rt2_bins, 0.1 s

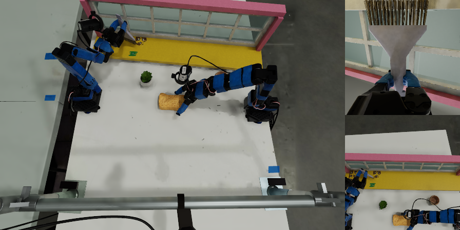R 20 -18 42, 7 70 -71, 100 -9 0, 82. L 261 216 148, 91 -40 11, 40 92 0, 19. Camera -279 -3 668, 33 0 -94, 6 -100 2

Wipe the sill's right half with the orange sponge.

0 136 116 136 125 128 121 66 130 127 126 127 127 128 255
